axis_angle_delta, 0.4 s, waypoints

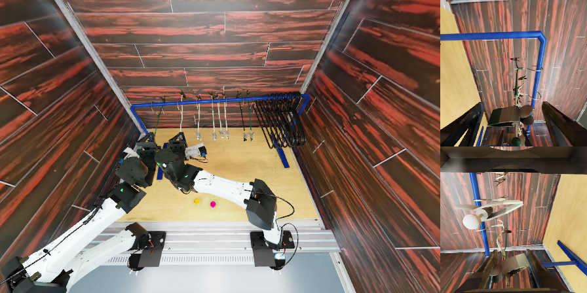R 357 105 346, 100 -1 -4, -4 -1 -100, 46. L 334 220 350, 100 7 2, -2 -3 100, 90. Camera -47 -63 796, 62 0 -79, -1 -100 0

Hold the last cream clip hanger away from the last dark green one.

right position: -0.1 -0.4 1.1; rotation: 0.42 0.63 0.65 0.6; gripper: 9.0
left gripper: 9.0
